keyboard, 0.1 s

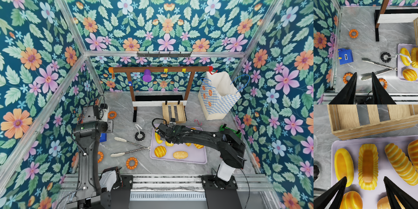R 98 816 387, 3 87 50, 99 5 -14, 84. L -266 644 367, 0 83 56, 100 0 0, 31. Camera 901, 1 78 63, 100 -1 0

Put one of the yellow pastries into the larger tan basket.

R> f1 s1 L> x1
